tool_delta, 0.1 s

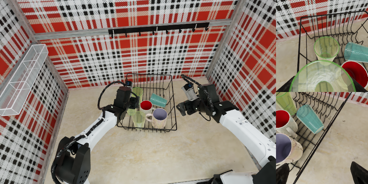R 237 646 470, -33 71 63, 89 0 46, 94. L -63 659 533, 18 55 82, 97 1 -22, 80. Camera 856, -2 75 66, 100 3 0

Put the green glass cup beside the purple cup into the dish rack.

R505500500500502500501 L518500491501506498485
